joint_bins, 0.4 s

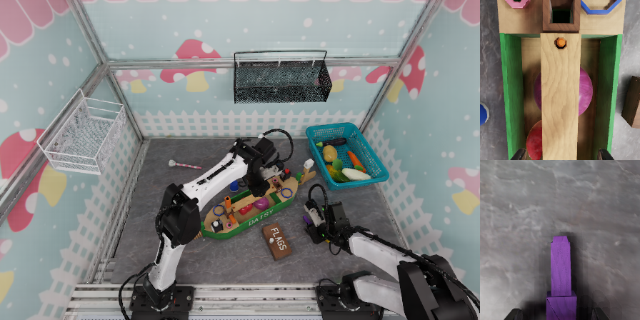R joints 13 69 19 -9 -4 -11, 241 -235 16, 48 19 -86, 43 -90 4, 44. L joints -43 121 115 -70 4 18, 332 -19 152, 12 -21 -97, -87 -49 0, 44. Camera -118 47 886, 63 0 -78, 0 -100 0

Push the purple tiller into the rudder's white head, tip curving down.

128 127 127 127 128 128 0 128 127 128 127 128 129 122
